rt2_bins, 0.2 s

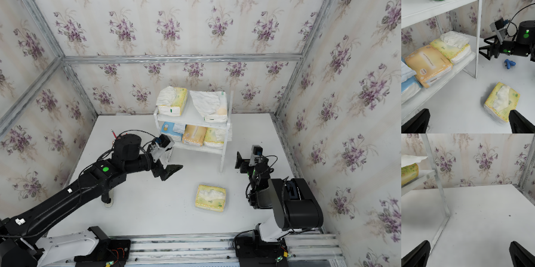R 363 -301 120, 98 1 -18, -1 -100 -7, 93. L 257 25 268, 44 -79 -43, -88 -47 -3, 93. Camera -133 -61 870, 64 -2 -77, -2 -100 1

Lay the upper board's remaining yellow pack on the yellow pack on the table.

0 128 128 128 128 128 128 0 140 138 156 134 125 165 0
